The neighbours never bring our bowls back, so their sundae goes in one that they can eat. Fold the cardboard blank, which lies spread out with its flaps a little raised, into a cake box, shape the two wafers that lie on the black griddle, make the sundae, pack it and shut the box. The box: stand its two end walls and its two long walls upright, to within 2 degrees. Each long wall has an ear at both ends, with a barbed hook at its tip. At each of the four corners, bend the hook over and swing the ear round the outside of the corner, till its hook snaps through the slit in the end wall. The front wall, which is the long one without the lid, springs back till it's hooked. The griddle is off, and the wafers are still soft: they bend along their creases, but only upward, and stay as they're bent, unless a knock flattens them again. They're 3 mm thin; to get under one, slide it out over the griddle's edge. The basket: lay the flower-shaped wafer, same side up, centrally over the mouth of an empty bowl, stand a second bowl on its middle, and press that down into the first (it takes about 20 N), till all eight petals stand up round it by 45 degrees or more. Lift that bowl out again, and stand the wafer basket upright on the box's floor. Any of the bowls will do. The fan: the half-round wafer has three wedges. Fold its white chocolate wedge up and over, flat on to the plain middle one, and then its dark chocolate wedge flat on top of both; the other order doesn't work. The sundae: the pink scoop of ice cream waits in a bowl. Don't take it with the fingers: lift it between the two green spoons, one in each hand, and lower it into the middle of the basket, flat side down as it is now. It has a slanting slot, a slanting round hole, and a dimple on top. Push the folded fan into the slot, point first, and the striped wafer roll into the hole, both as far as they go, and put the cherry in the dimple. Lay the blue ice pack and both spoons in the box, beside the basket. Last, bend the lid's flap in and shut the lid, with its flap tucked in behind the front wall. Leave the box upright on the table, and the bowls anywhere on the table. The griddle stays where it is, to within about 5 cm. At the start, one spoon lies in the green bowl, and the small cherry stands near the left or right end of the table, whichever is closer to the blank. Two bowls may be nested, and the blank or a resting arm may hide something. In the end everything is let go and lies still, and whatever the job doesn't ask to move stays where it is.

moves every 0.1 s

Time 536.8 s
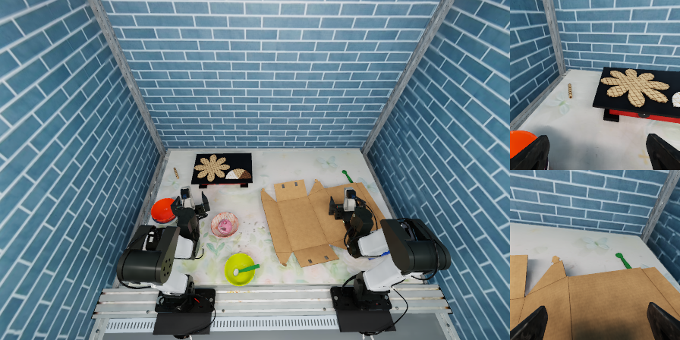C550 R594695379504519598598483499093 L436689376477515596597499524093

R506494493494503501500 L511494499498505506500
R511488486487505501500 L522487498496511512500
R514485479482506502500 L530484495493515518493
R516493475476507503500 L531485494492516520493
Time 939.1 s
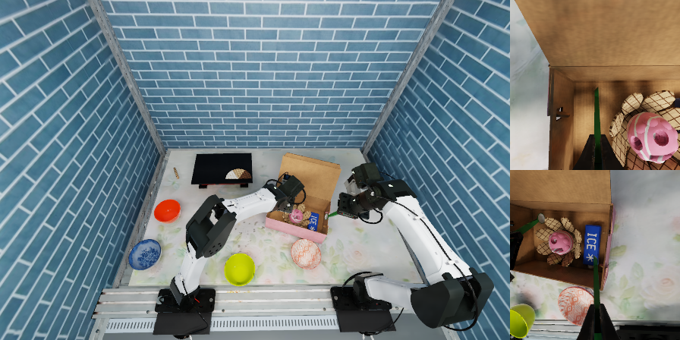C550 R576674348480593529595526484006 L532701374516586548596498472006

R493494505504499505500 L489521477471500509500
R493494505504499505500 L487525473469501510500
R493494505504499505500 L485530468467502512500
R493494505504499505500 L485531466471502511514
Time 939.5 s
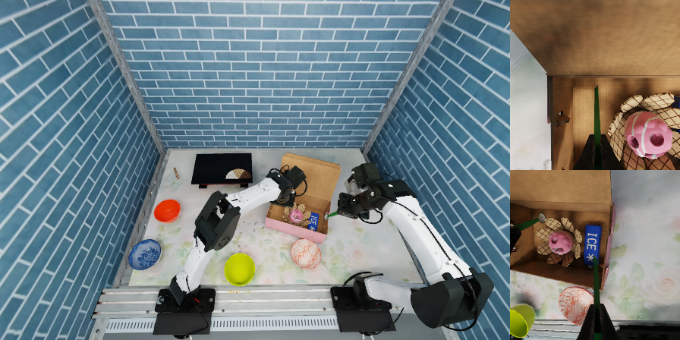C550 R576674348479593529595526484006 L533702375512593534596497472008

R493494505504499505500 L485531465476502509509
R493493505504499505500 L485525470482502507500
R494494505503499505500 L491510481489501504500
R496496504502500503500 L495503488493500502500
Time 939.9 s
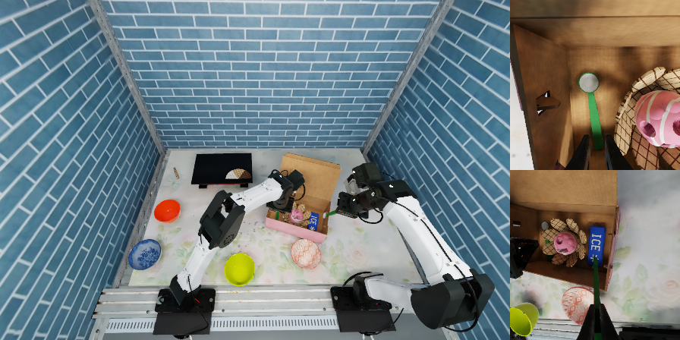C550 R575673348477592531595529485006 L530708369507598520596499471015

R498497503502500502500 L496503491494500501500
R498497503 L497502492495500501500
R498497503 L497502493496500501500
R498497503 L497502494496500501500
R498497502 L497487494497500500500
R498497502 L497472494
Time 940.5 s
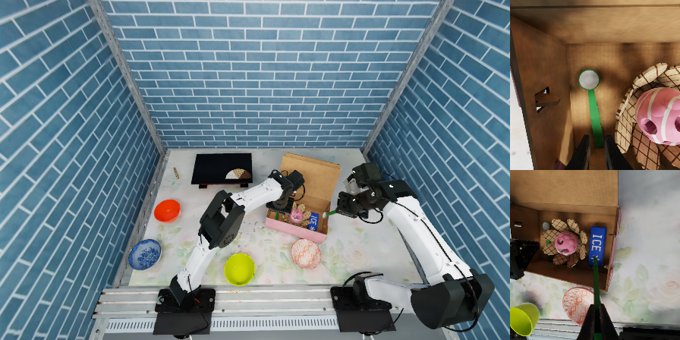C550 R575673348477592531594529485006 L530708368506598519596499471015

R498497502 L497471494
R498497502 L498464495
R498497502 L495464492
R498497502 L494455491496500501500
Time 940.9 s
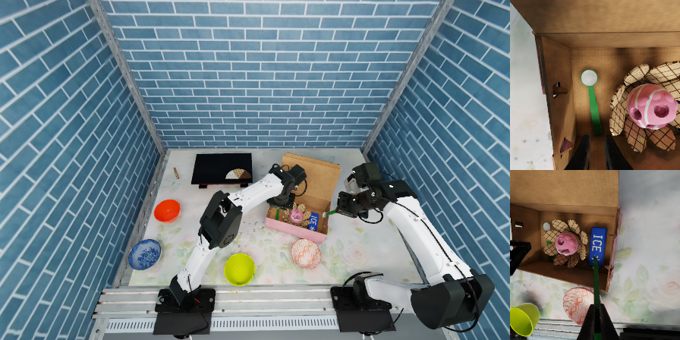C550 R575673349476592531594529485006 L530701369507598519596499471015

R499498502 L494449491496500501500
R499499502 L493461490495500502500
L477478493495498503500
L462494497494496505500
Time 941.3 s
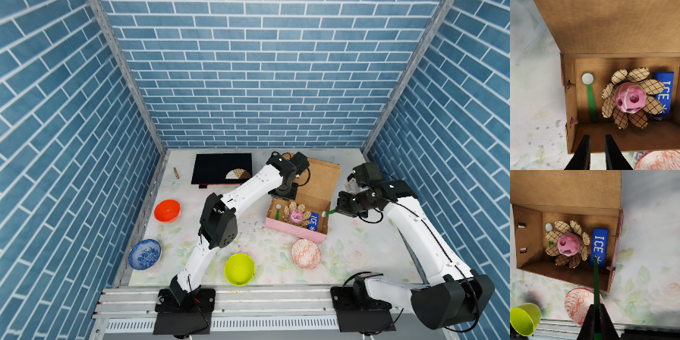C550 R574672349476591532594530486006 L530687370509597521596497472015

L452494503496493504500
L460482505500494500500
R487498506499502497500 L464469508505495497500
R474498512499503493500 L466466510507496496500
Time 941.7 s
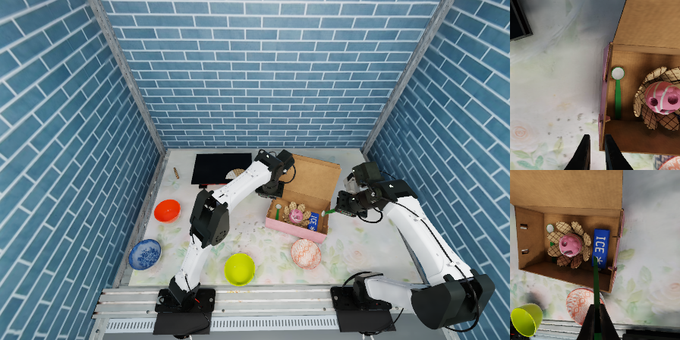C550 R572671350475591533594531486006 L517687373504598520598500479015

R463498517498505489500 L462470513507495496500
R474503515497507489500 L466477512506495497500
R480506517500510487500 L464481514506495498504
R481506517502511485500 L464483513506495498500
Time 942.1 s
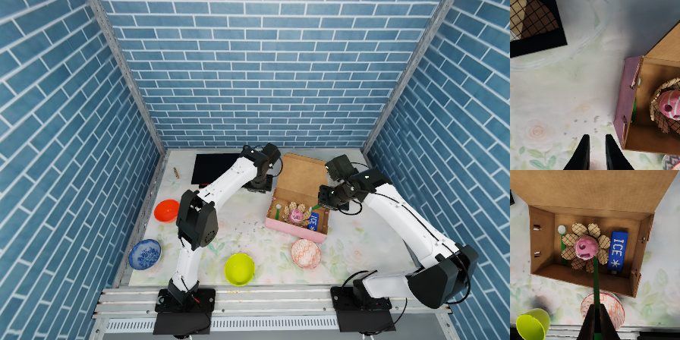C550 R559671354483593532596523485006 L506683377505597524599499486017

R473506520504511484500 L460483515507494498500
R482506516503509487500 L469482512506495498500
R485509517505510487500 L469482513507495498500
R483509519508510487500 L469484513507496498500
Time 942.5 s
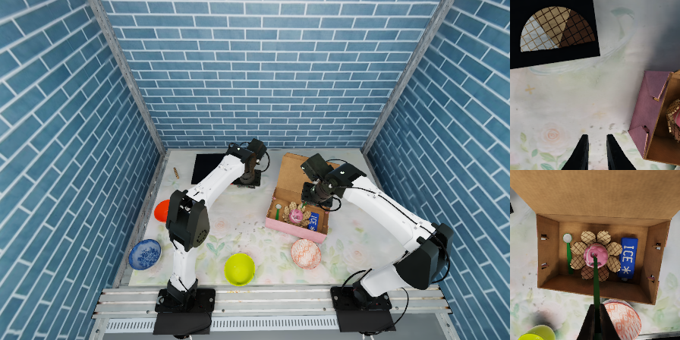C550 R549672359493593535597514481006 L495681382503596529600499493018

R474509523511509486500 L462486514507495498500
R478509519509508488500 L467485512506495498500
R486509517509508490500 L467485514507495498500
R492507515510507491500 L467486514508495498500
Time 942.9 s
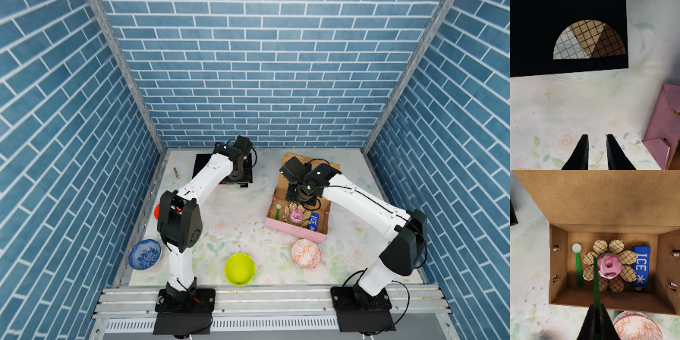C550 R540675363501591542597509477006 L484681387502594533600499500018

R489507515510506491500 L462488515508494498500
R491507512508504492500 L469487512507495499500
R490509512508504492500 L470486514508496499506
R490509512509504492500 L469488514508496499506
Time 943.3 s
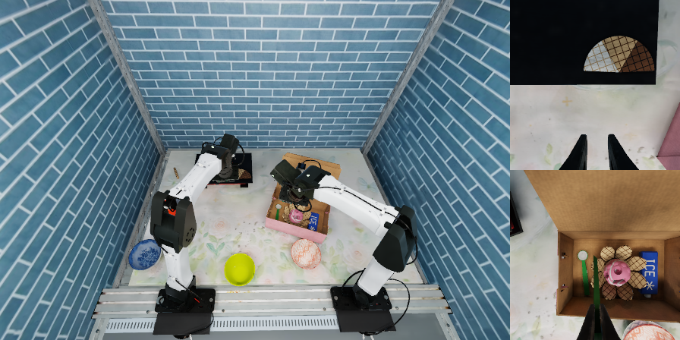C550 R536676366505588547597508476006 L474681392499593536600499507021

R486510513510504492500 L463490516508495499500
R489509511508504492500 L469489513507495499500
R490509512509504492500 L470492514507495499500
R490508512509504492500 L472496514507496499500
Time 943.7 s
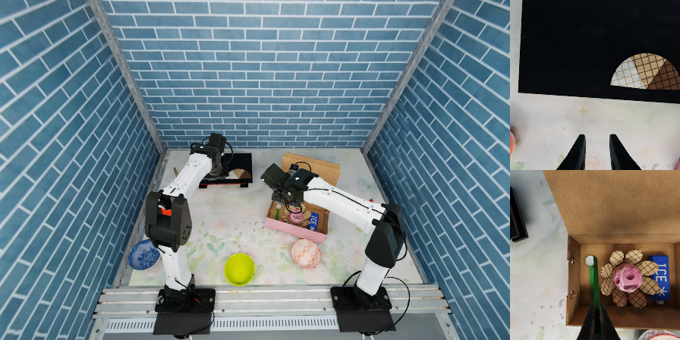C550 R530679368508585552596506474006 L462683397496591540599499514024

R488509513510504492500 L466500516507495500500
R490509511509504492500 L470498514506496500500
R497513507507503492500 L469498516507495500500
R502515505505503492500 L469500518507495501500
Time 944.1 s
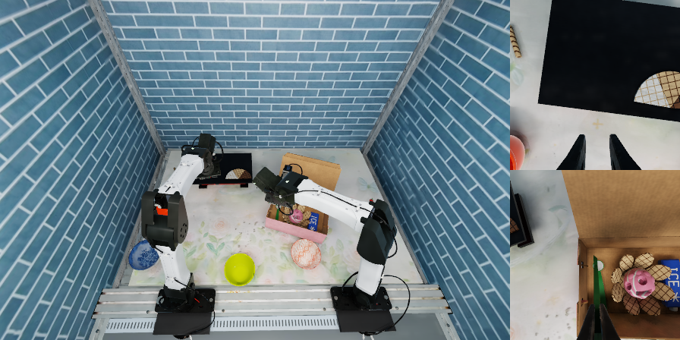C550 R525681370510582557596506473006 L452685401493589544598498520024

R505518503504502491500 L464505519506494501500
R507520501502502490500 L470504515505495501500
R508523499501502490500 L469509516504495501506
R508522499501501491500 L469514516504495501506
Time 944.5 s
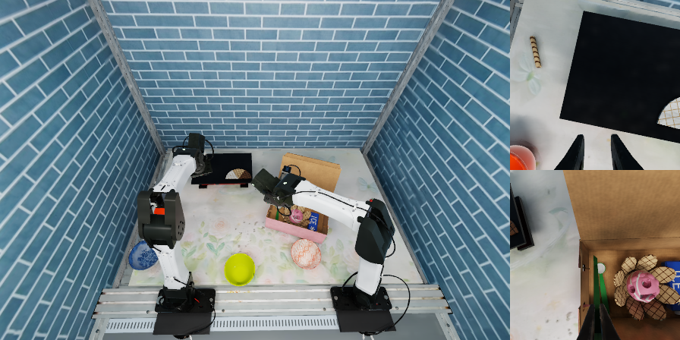C550 R525683371512581558596506473006 L443685405489587548596498526026

R508522499501501492500 L463516519504494502500
R508518499501501492500 L470514515503495501500
R508514501502501492500 L470512517504495502500
R509511503502501493500 L470512518505495502500
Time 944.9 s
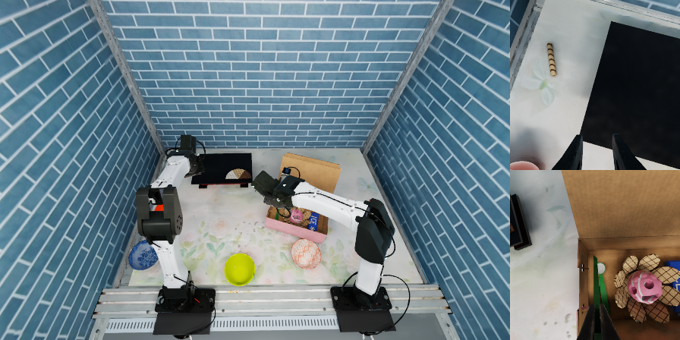C550 R525685371511580558596506472006 L431690410484585550594499533029

R510511503502502493500 L464513521506494502500
R511511503502501492500 L470512516505495502500
R511510502502501492500 L469511518505495502500
R512511501501501492500 L469508521506495503500
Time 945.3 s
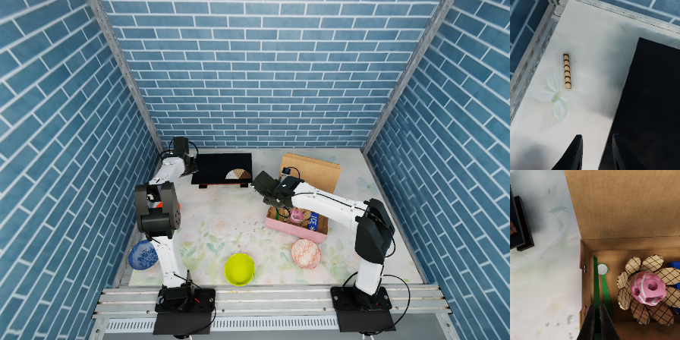C550 R524685372511580559596508473006 L422694414479583552592499540029

R512510500501501491500 L465509525507495503500
R512509500501501491500 L461512525507494503500
R511509500501501491500 L463509524508494503500
R512509500501501491500 L469506522508495503500
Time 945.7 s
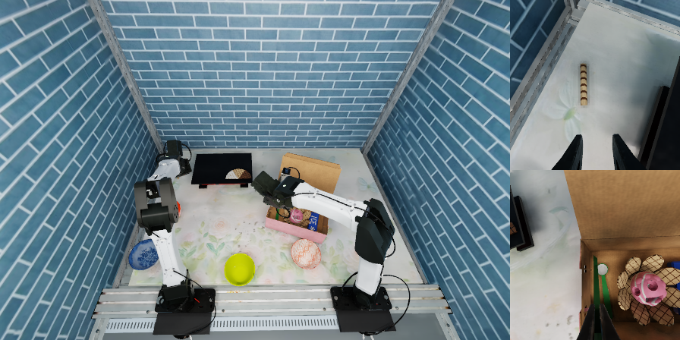C550 R524686372511580559596508473006 L411701418473581552589500546029

R512509500501501491500 L480500518507497503500
R512509501501501492500 L483498517506498503500
R512509501501501492500 L484498516506498502500
R512509500501501491500 L483499516505497502500
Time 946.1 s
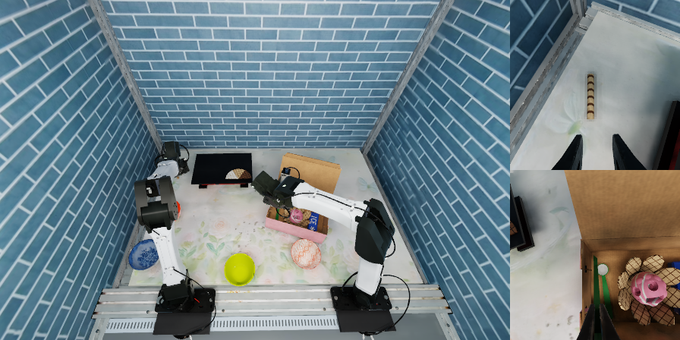C550 R524685372511580559596508473006 L406703421470578554588500548029

R512509500501501491500 L483501513504497502500
R512509500501501491500 L486501511504498501500
R512509500501501491500 L491501509503499501500
R512509500501501491500 L493501509503499501500
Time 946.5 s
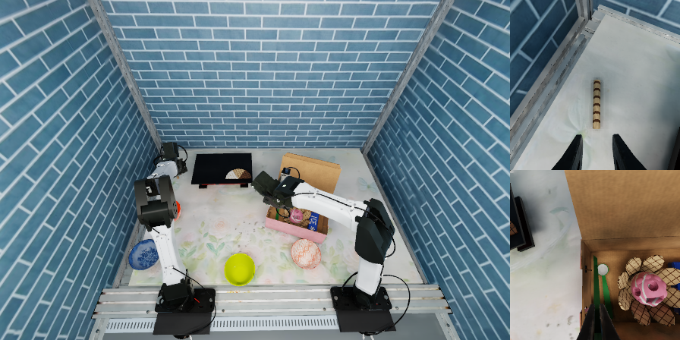C550 R524685372511580559596508472006 L403705423468577555586500550029

R512509500501501491500 L495504508
R512509500501501491500 L496506507
R512509500501501491500 L496505506
R511509500500501492500 L497503505
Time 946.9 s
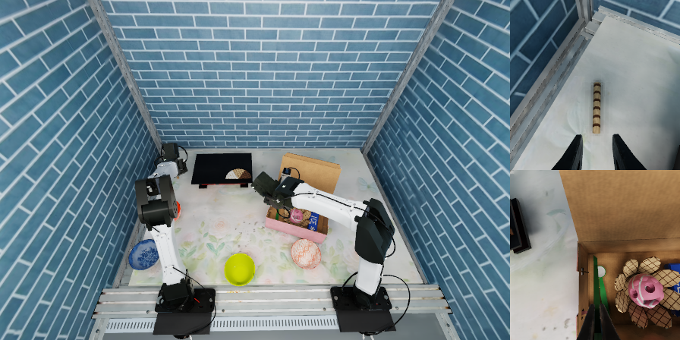C550 R526686372513579560596505472006 L403706424467576556586500550029

R509508500500501494500 L497502504
R506506499499500496500 L498503503
R504504499499500497500 L498504502
R502503499 L498504502
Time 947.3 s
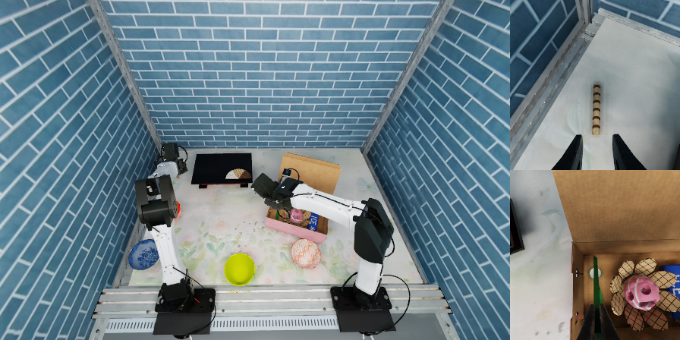C550 R527687372516578560596503472006 L403706424467576556586500551029

R502503499 L498504502
R502503499 L498504502
R502503499 L498504502
R502503499 L498504502
R502503499 L498502502
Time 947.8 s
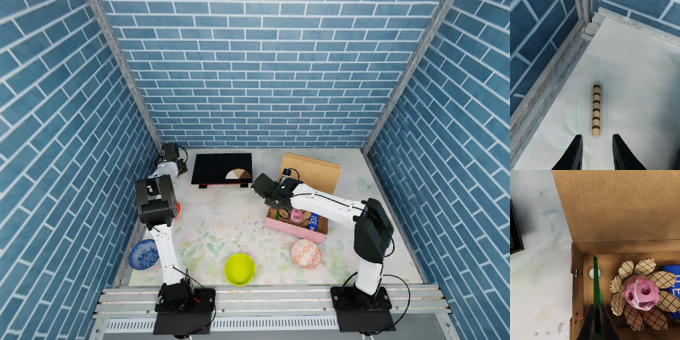C550 R527687372516578560596502471006 L403706424467576556586500551029

R502502499 L498502502
R502502500 L498501502
L498501502
L498501502
L498501502
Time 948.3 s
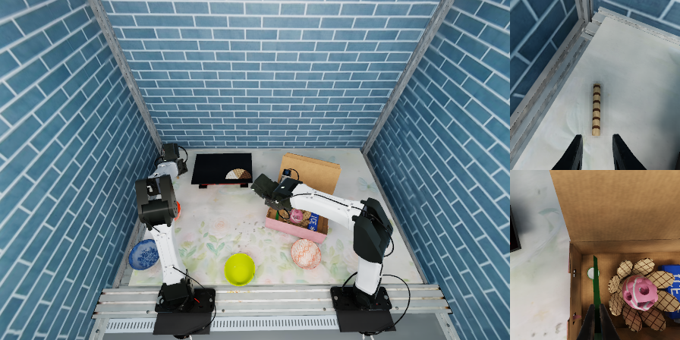C550 R527688372517578560596501472006 L403707424467576556586500551029

L498501502
L498499502
L499498502
L499497502
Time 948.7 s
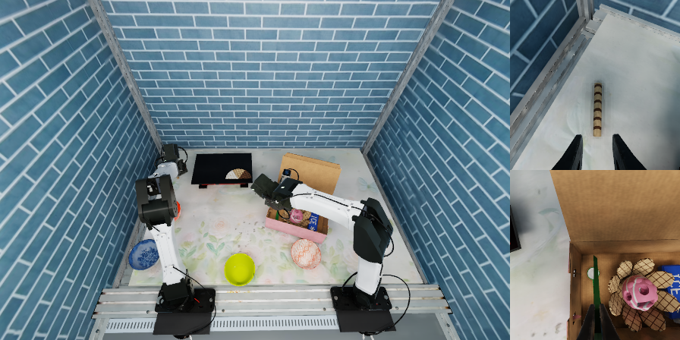C550 R527688372517578560596501472006 L402708424467577555586500551029

L500496502
L500496502
L500497502
L500497502
L500496502
L500496502
R504509504500501500500 L500497502
R507518508500502500500 L500497502
R506524508 L500497502
R502523508 L500497502
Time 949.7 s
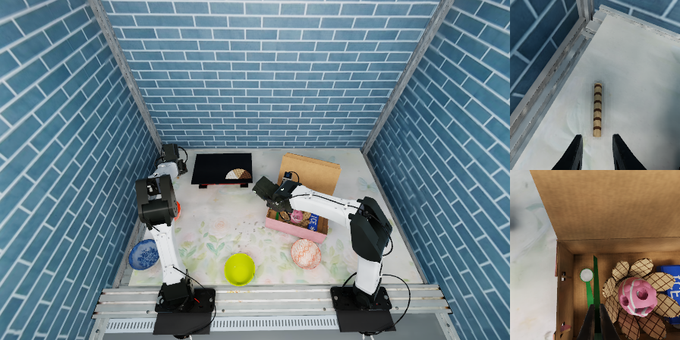C550 R530694372520579558595498470006 L402708424467576555586500551029

R497520507 L500497502
R494518506502500503500 L500497502
R494513506502500503500 L500497502
R495510506502500503500 L500497502
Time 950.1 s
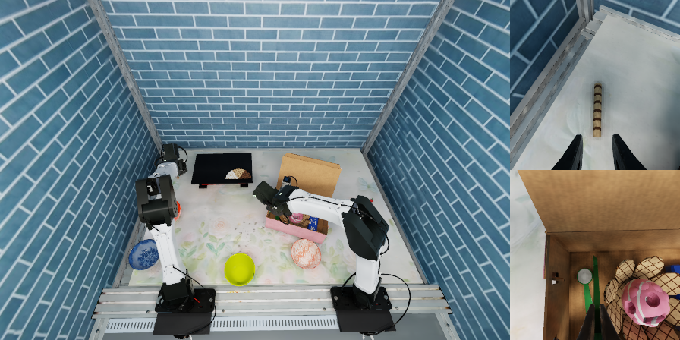C550 R530701373520579558595497470006 L402707424467576556586500551029

R495507505502500503500 L500497501
R496506504502500503500
R493505501494500506500
R490504498487500509500
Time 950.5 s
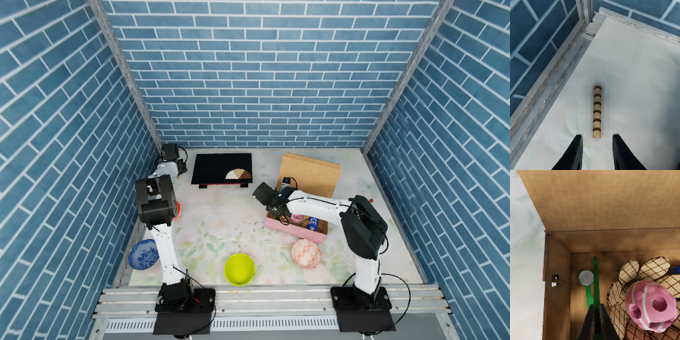C550 R530702373519579558595499470006 L402707425467576556586500551029

R489508494479499511500
R488512489474499512500
R488517482472497512500
R487521478471497512500
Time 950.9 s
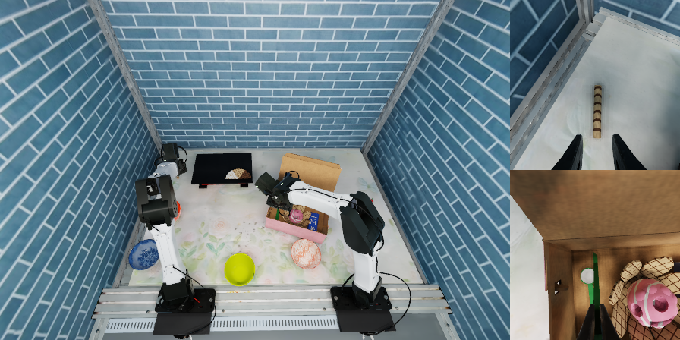C550 R529701375515588546595501468006 L402707425467576556586500551029

R487524475469496513500
R486525474468497513500
R489521478475497510514
R492514482483498507508
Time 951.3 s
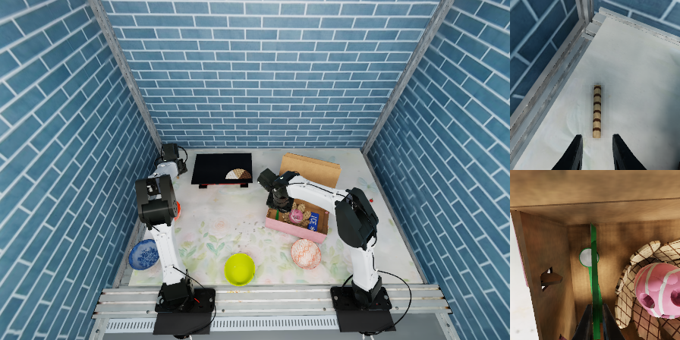C550 R527707371507596526595501469011 L402707425467576556586500551029

R493505487489498506500
R491497492494499506500
R492496495496499505500
R493496496497500505500
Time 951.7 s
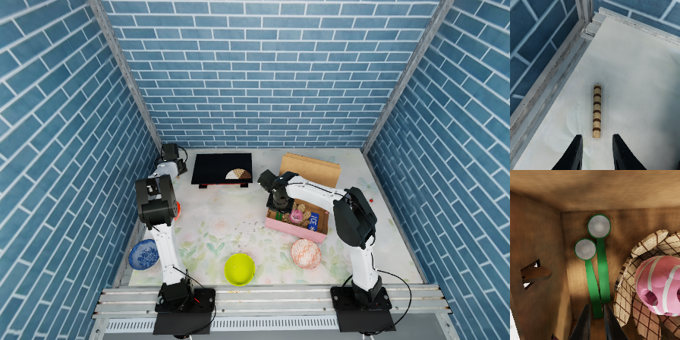C550 R527709369506598520595500470014 L402707425467576556586500551029

R493495497497500504500
R493496497497500504500
R493495497497500504500
R493480498499500506500
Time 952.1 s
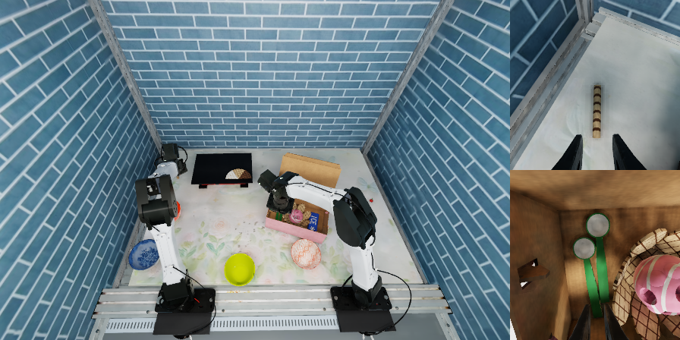C550 R528709368507598519595500470014 L402707425467576556586500551029

R492465498500500506500
R492455498500500507500
R493448498500500507500
R495442495499500505500
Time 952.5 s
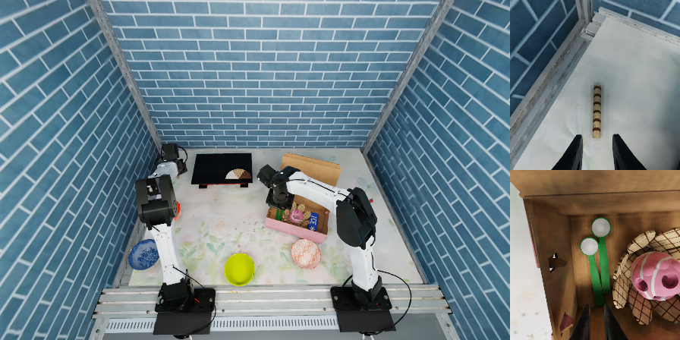C550 R526702370506598520595500470014 L402707425467576556586500551029

R497436492497500504500
R511447485498500504500
R528466478497500504500
R542483470496500503500
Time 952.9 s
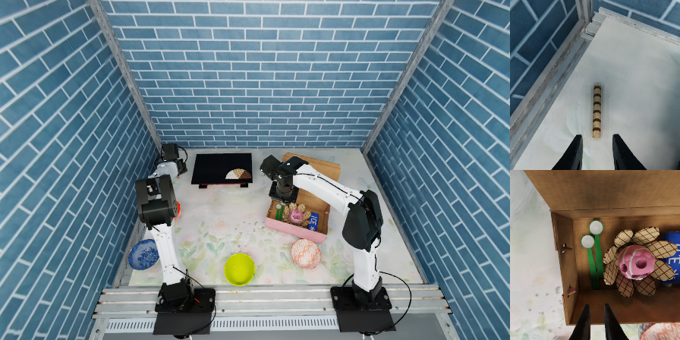C550 R531690367506598520595501470014 L402707425467576556586500551029

R534484478497500504500
R528481484500499507500
R525483485501498508500
R532487481501499507500
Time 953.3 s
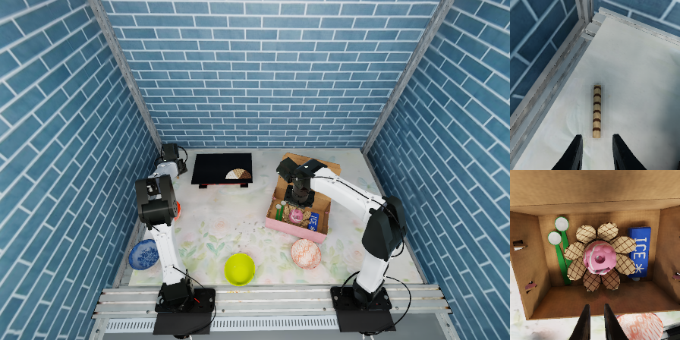C550 R544688362507598518595499469014 L402707425467576556586500551029

R521486487501499507500
R521486490503498508506
R523489490502498508506
R533492485502498507500
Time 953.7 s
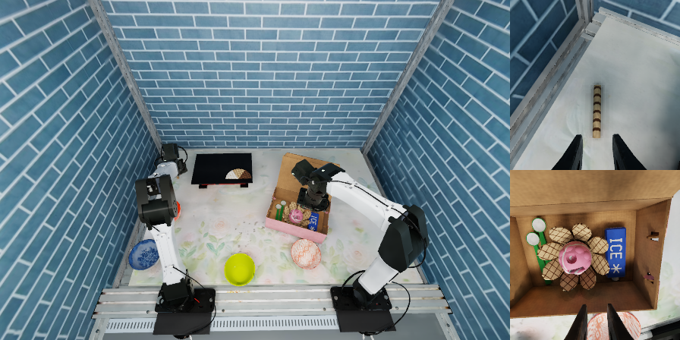C550 R555687358506598518595500468019 L402707425467576556586500551029

R522489490502499507500
R520489492504497507500
R523492492503497507500
R532496489503497507500
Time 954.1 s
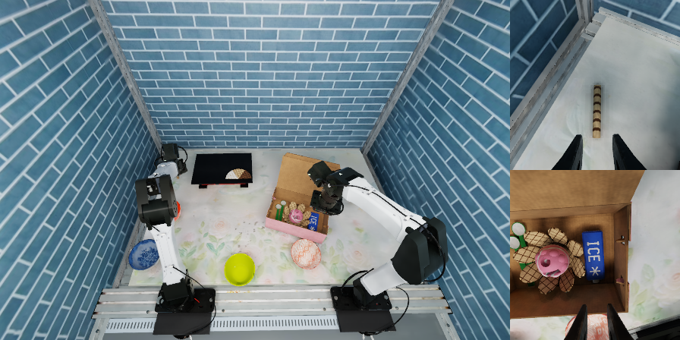C550 R566687355506598519594501467019 L402707425467576556586500551029

R523492492503498507500
R521493496505497507506
R522495499505496506506
R531500498505497506500
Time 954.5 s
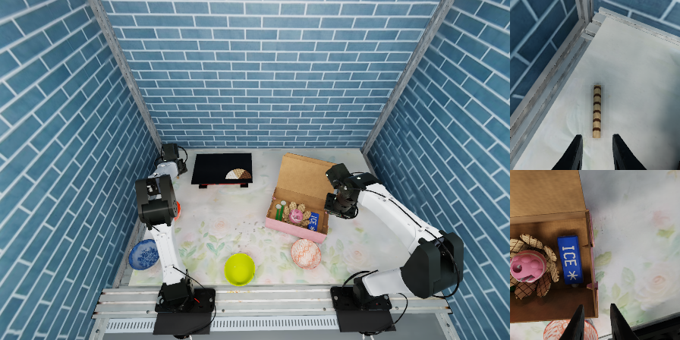C550 R576687353505598520594502466025 L402707425467576556586500551029

R521496500505496506500
R519496506506495506500
R521498512507495505500
R529502514507496505500
